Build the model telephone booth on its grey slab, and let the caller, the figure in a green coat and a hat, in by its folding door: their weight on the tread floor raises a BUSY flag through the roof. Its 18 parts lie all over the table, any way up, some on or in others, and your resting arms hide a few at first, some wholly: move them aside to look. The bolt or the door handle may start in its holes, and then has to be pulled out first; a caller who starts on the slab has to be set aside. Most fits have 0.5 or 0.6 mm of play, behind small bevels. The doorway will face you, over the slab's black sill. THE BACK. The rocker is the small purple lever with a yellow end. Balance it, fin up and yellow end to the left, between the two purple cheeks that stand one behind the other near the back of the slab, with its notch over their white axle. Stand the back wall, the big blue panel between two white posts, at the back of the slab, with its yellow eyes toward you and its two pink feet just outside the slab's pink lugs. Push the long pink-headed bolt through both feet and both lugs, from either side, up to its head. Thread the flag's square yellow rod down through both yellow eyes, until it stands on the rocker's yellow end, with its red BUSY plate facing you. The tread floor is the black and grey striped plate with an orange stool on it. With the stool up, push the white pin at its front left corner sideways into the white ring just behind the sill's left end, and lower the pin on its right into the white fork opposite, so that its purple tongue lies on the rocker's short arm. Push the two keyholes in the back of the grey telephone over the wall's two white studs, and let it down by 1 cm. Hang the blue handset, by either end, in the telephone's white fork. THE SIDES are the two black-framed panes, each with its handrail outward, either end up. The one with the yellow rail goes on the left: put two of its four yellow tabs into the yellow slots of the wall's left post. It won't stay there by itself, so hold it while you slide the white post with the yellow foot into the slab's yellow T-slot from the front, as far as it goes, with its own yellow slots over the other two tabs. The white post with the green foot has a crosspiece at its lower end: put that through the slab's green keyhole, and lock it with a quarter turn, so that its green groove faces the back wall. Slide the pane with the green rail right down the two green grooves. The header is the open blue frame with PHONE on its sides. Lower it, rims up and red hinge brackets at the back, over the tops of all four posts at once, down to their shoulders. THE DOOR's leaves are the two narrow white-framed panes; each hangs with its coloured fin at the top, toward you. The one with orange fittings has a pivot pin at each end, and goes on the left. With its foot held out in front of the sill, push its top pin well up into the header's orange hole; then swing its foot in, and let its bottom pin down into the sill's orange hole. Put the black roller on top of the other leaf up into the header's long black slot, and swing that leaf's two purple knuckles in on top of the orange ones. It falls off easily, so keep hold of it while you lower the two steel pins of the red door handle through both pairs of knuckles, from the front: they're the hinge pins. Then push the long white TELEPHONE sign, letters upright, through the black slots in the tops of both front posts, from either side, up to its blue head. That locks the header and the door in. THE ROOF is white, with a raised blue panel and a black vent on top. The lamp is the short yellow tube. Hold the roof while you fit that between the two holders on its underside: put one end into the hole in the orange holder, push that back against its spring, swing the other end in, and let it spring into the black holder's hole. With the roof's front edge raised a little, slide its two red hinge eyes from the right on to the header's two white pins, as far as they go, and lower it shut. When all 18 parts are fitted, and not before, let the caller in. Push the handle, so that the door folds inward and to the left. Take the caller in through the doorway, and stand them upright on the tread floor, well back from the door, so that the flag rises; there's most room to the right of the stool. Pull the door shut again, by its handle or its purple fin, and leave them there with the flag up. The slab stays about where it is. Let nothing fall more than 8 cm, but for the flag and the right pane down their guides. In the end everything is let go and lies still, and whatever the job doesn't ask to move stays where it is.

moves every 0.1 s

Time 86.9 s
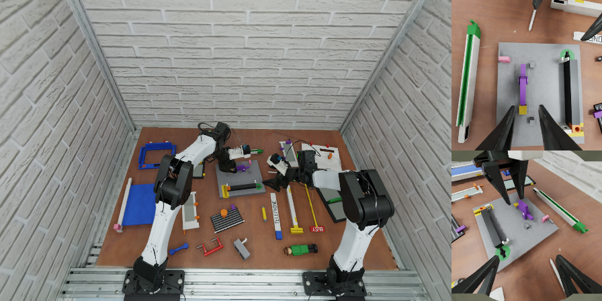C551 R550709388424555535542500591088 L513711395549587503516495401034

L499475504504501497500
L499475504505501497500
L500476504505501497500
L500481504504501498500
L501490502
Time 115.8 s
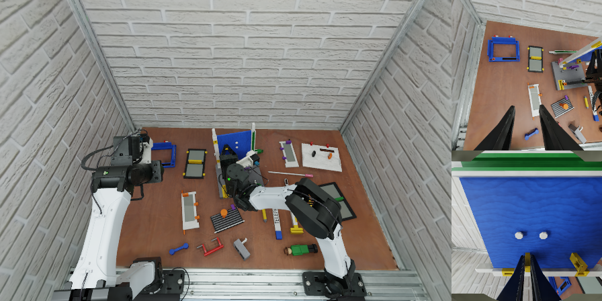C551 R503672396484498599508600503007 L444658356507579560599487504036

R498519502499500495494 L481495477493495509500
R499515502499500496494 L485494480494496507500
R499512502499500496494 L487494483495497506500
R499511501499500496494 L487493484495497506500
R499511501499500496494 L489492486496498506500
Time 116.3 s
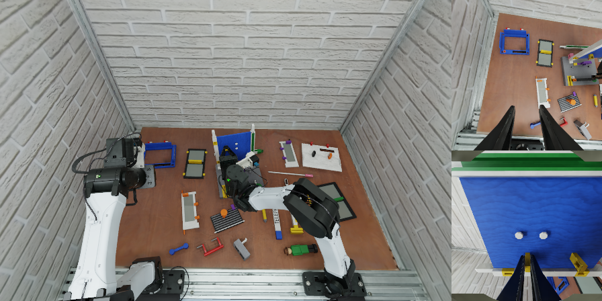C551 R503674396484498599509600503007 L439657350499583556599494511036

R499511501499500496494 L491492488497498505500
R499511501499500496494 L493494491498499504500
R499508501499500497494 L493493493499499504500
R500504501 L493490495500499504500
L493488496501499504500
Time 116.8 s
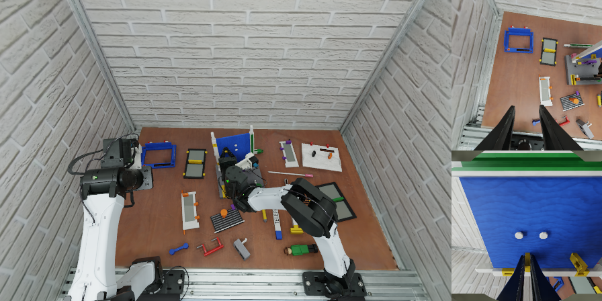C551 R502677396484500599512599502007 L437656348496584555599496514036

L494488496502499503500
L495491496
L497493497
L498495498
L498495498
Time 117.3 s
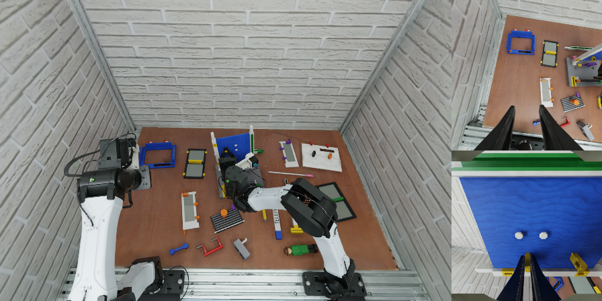C551 R502677396484500599512599502007 L436654347495583556599496515036

L499495498
L499496499
L499498499
hold
hold
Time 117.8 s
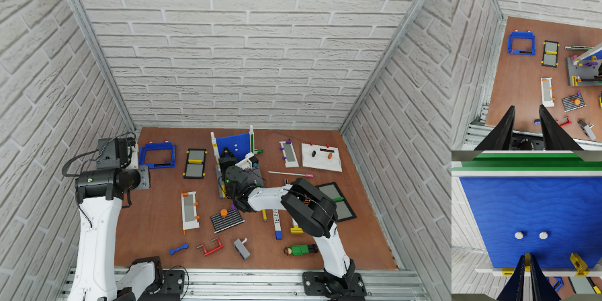C551 R502677396484500599512599502007 L436653347493582556599498514036

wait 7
R500501500
R500503500
R500505500
R499507500
R499509499
R499510499
R500509500
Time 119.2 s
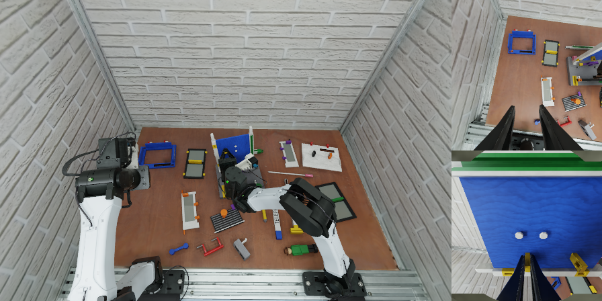C551 R502678396484501599513599501007 L436653347493583556599498514036

R500508500
R500508499
R500508499
R500508499
R500508499
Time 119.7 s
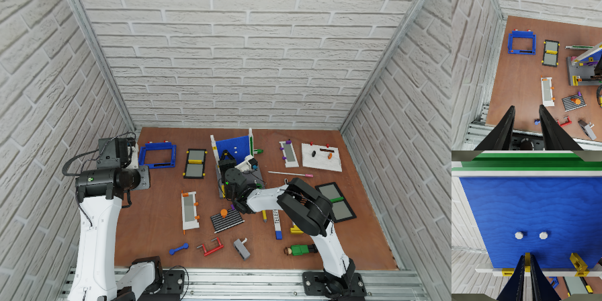C551 R502681396484501599513599501007 L436653347493583556599498514036

R500506499
R500504499
R500503499
R501503499
R502503500
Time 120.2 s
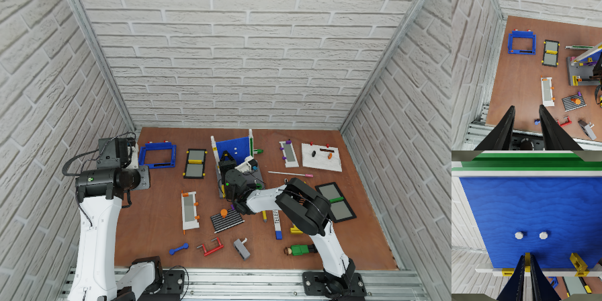C551 R502682396484500599513599502007 L436653347493583556599498514036

R503502500
R504500501
R505500501
R505500501
R506500502
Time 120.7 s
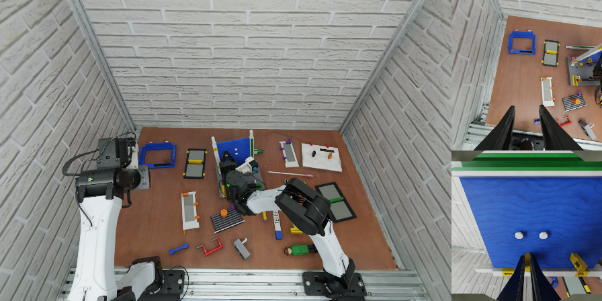C551 R503683395484499599512599503007 L436653347493583556599498514036

R507500503
R508500503
R507500503
R507500504
R507500504
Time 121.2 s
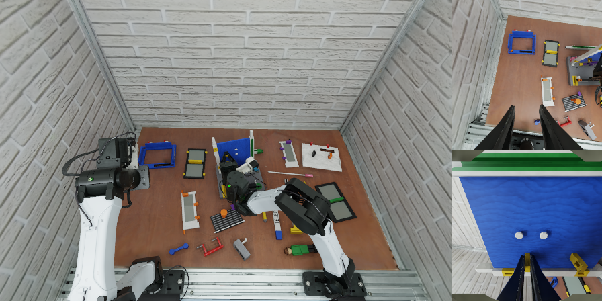C551 R503683395483498599512599504007 L436653347493583556599498514036

R507500504
R507500503
R506500503
R504500502
R503500501
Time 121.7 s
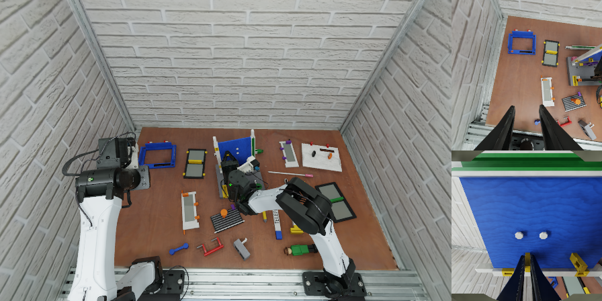C551 R504683396483499598512599503007 L436653347493583556599498514036

hold
hold
hold
R500500499
R501500499500501500494
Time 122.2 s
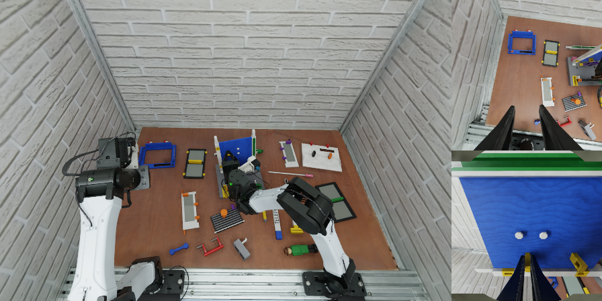C551 R505683397483500599511599502007 L436653347493583556599498514036

R502500499500501501494
R502500499
R503500499500500502494
R504500500500500503494
R505500500500500504494
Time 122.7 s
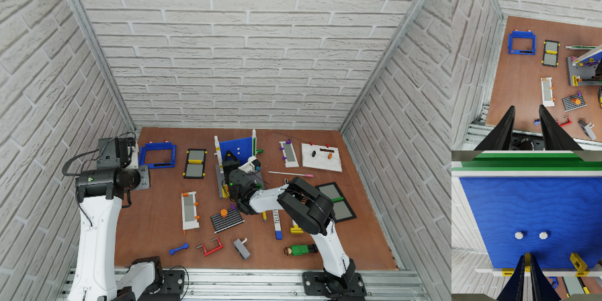C551 R505683396483500599510599502007 L436653347493583556599498514036

R505500500499501504494
R505501500499501504494
R505501501499501505494
R506502501499501505494
R506502501499501505494
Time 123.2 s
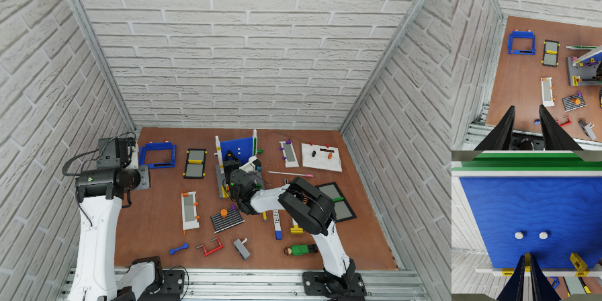C551 R506682396482500598509600502007 L436653347493583556599498514036

R506503501499501505494
R506503501499502505494
R506504501499502506494
R506504501499502506494
R507505501499502506494
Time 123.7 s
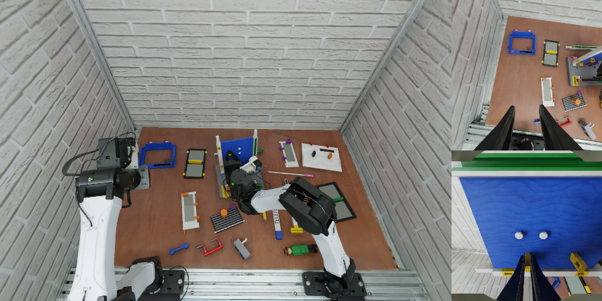C551 R506682396482499598508600502007 L436653347493583556599498514036

R507505501499502507494
R507505502499502507494
R507506502498502507494
R507507502498502507494
R506507502498501507494
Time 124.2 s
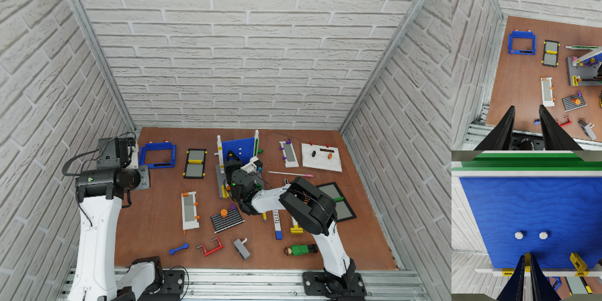C551 R507683396483500599505600501007 L436653347493583556599498514036

R505507502499501506494
R502503502500501504494
R501502501
R500502501
R500502501
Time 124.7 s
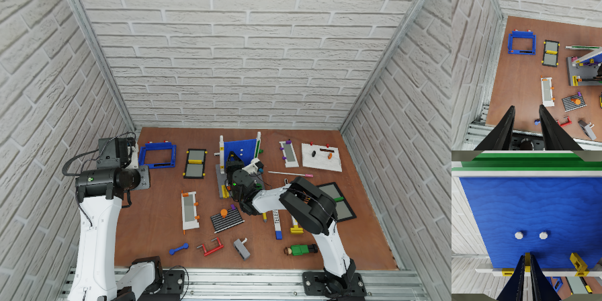C551 R508684396484501599501600500007 L436653347493583556599498514036

R500502501
R499502501
R499502500
hold
R499502500
R499502500
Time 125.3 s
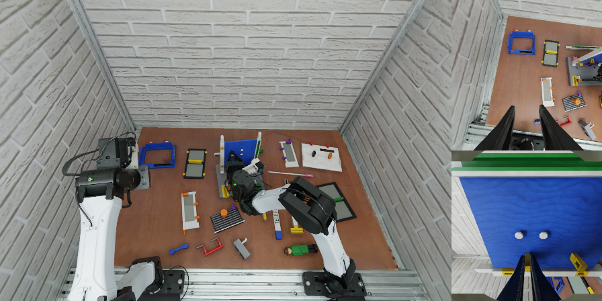C551 R509683397485499599500600501007 L436653347493583556599498514036

R498502500
R498502500
R498502500
R498502500
R498502500
R498502500
R499502500
R499502500
R499502500
R499502500
R499502500
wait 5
R500500501
R499499502
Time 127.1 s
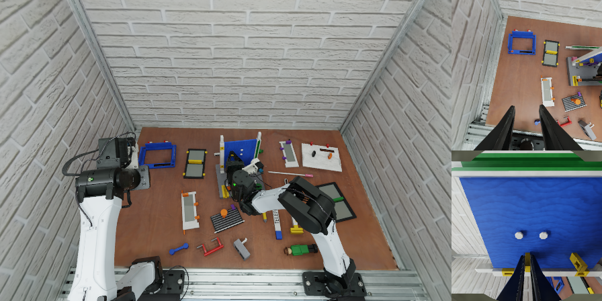C551 R508684397485499599500600501007 L436653347493583556599498514036

R499499503
R499499504
R499498504
R499498505
R499498504
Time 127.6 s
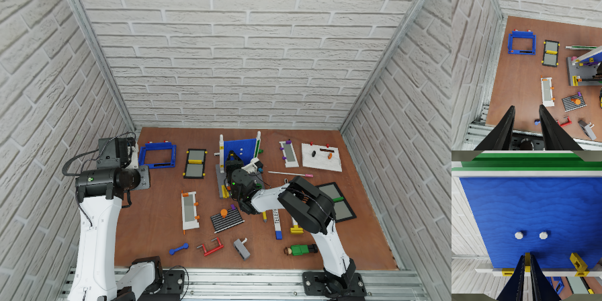C551 R508684398485500599501600500007 L436653347493583556599498514036

R499498504
R500500500500500500494
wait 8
R500500500500500500520
R500500500500500500520
R500500500500500500516
R500498500
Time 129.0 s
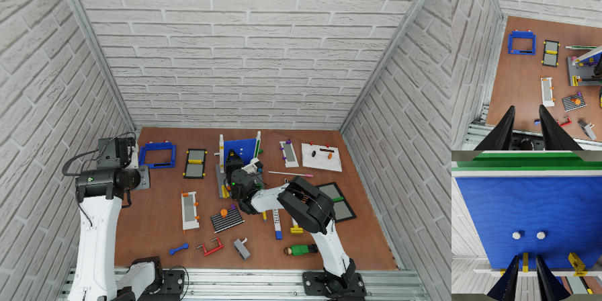C551 R508684398485500599500600500025 L436653347493583556599498514036

R500497500
R500497500
R500498500
R500497500
R500497500
R500498500
R500498500
R500498500
R500498500
R500498500
R500498500
R500498500
R500498500
R500498500
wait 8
R501499498
R501498496
R501499494
R502499493
R503499494
R503498494
R502497494
R502497494
R502497494
R502497495
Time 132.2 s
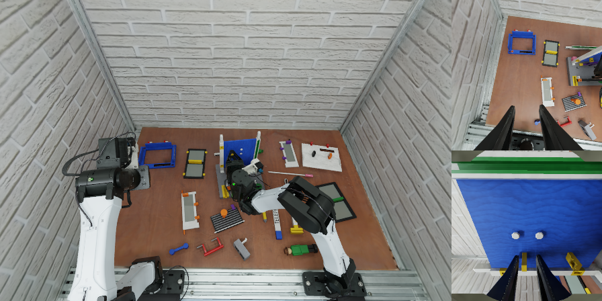C551 R509685397485501599501600499026 L436653347493583556599498514036

R501496496
R500497497
R500499498
hold
hold
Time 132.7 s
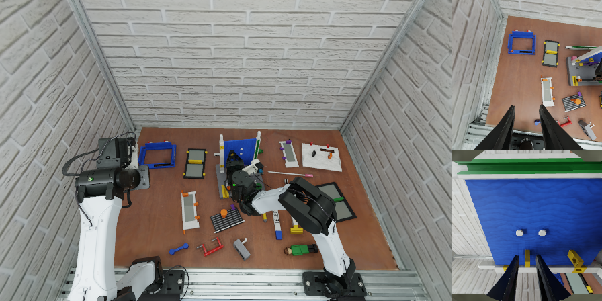C551 R509684396485500599500600500026 L436653347493583556599498514036

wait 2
R501501497
R501501494
R501501492
R501498491
R500496494
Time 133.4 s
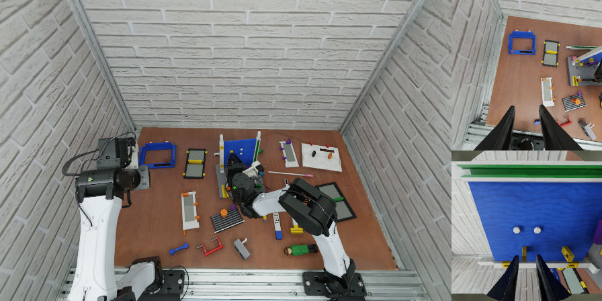C551 R509685394485501599501600499026 L436653347493583556599498514036

R501496497
R500496500
R500498500
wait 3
R500499498
R501499495
R501499493
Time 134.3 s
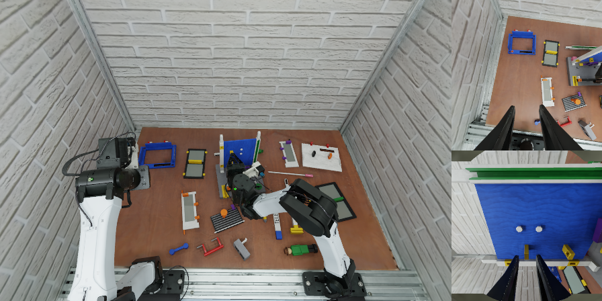C551 R509684392485500599500600500026 L436653347493583556599498514036

R501499492
R501499492
R501500492
R501500495
R501500498
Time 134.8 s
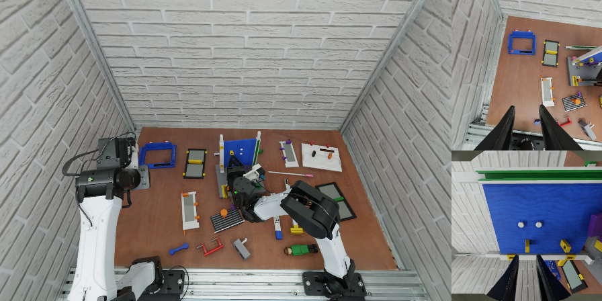C551 R510684390485500599500600500026 L436653347493583556599498514036

hold
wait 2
R501501495
R502501491
R502500489
R500499491
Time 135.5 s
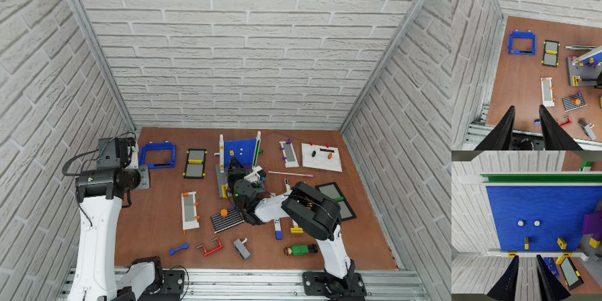C551 R510684387485500599501600500026 L436653347493583556599498514036

R501499493
R501500493
R501501492
R501500491
R500500493
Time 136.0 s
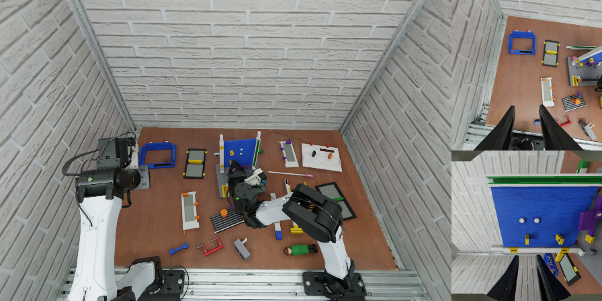C551 R511684384485500599500600500026 L436653347493583556599498514036

R500500496
hold
hold
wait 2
R500502500498499491500
R500503500496498483500
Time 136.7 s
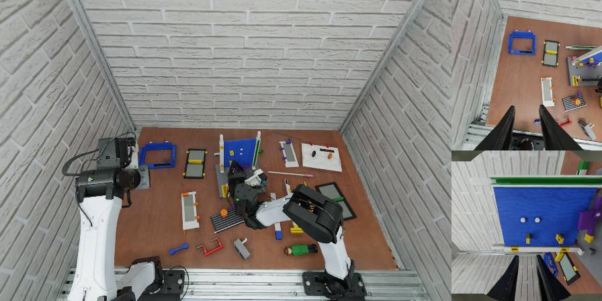C551 R511683383486500599503600500026 L436653347493583556599498514036

R502498500494497476500
R502495501493496472500
R504494502493496469500
R505496504492495467500
R505496506492494466500
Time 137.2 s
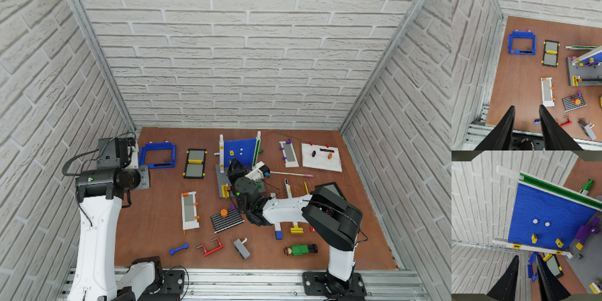C551 R512678382483510598533594496026 L436653347493583556599498514036

R507494509492494467500
R510492509493494467500
R511492508493494467500
R513494506492493467500
R515494506492493468500
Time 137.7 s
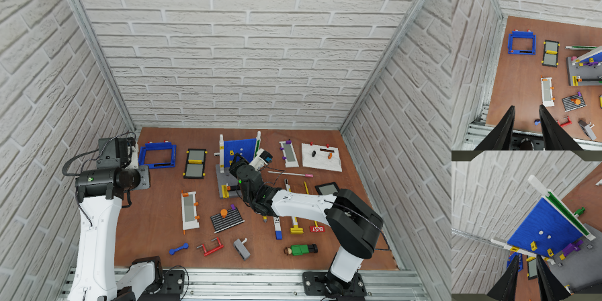C551 R516672384483522596565576494026 L436653347493583556599498514036

R517494505492492468500
R518494504492492469500
R519495502491491469500
R520495501490490470500
R523494498490490470500
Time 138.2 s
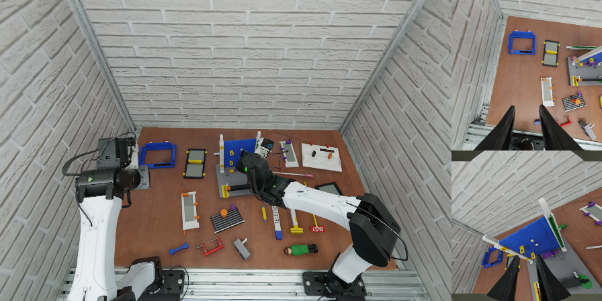C551 R524667384484535592588548496026 L436653347493583556599498514036

R524494496490489470500
R525493494490489471500
R526493493490488471500
R525495497489487472500
R524498500489486473500
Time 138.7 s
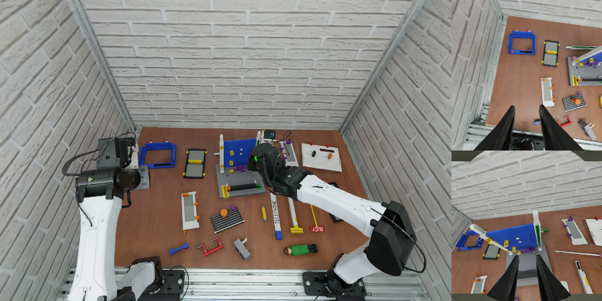C551 R532663382487547587598519505026 L436653347493583556599498514036

R522503503488486474500
R520507504488485474500
R520509504487484475500
R520511505486484475500
R520516504485483476500
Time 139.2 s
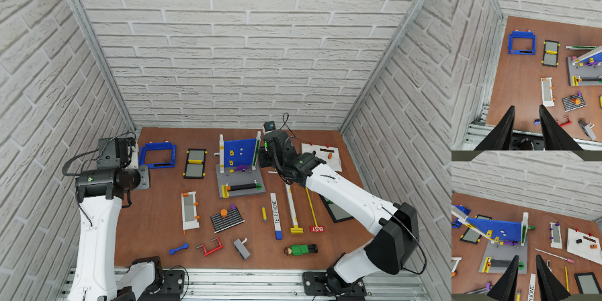C551 R541660384489560580598491520026 L436653347493583556599498514036

R520520503483483476500
R520523501482482477500
R521521501481481478500
R522520499481480479500
R522520497481480481500
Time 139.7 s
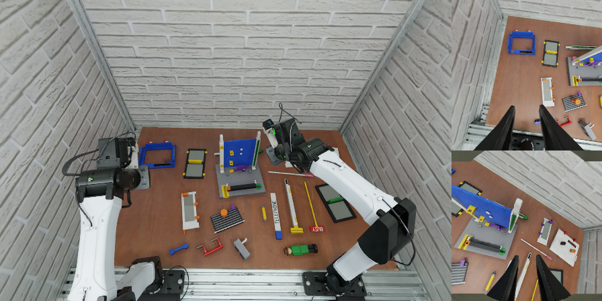C551 R551662386493575566584469544026 L436653347493583556599498514036

R522521494480479482500
R521521493479478484500
R521520492479477485500
R522519490478476487500
R521520489478475489500
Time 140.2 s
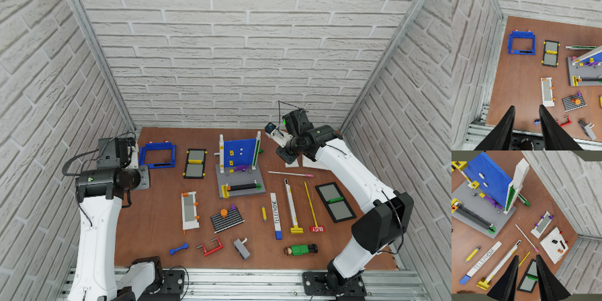C551 R560664386494587550563465569026 L436653347493583556599498514036

R520520488478475491500
R518522489478475493500
R515523490478474495500
R513526494479474498500
R511528495480474500500
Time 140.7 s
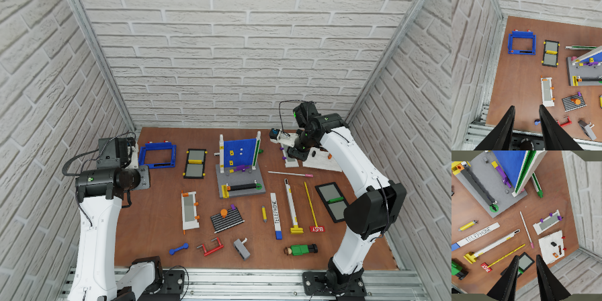C551 R568669387491595531537474589026 L436653347493583556599498514036

R508534501481476502500
R505538507483477504500
R501544512485481505500
R500548513486485505500
R498539508488490505500
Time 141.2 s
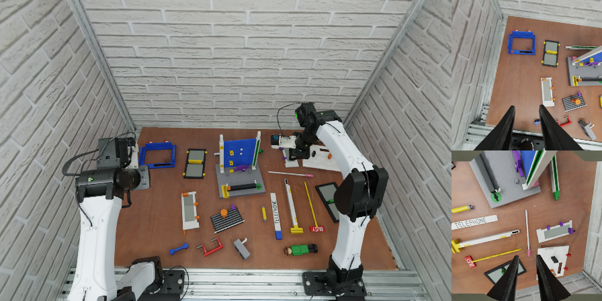C551 R570682393485598515514487598026 L436653347493583556599498514036

R496538510491494504500
R496538513493496504500
R494541517494498504500
R493545518494499504500
R496534511494500504500
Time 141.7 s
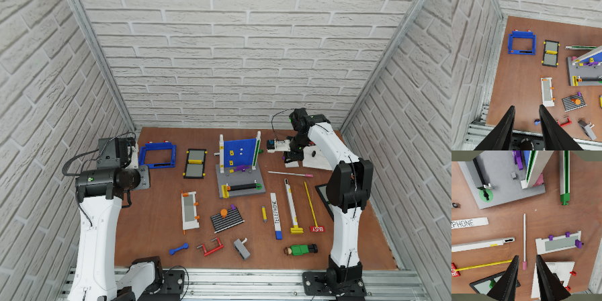C551 R569694398484598510508491599026 L436653347493583556599498514036

R496531508495501504500
R495528506496501504500
R495530505495501504500
R496535501493501504500
R497535494491501503500
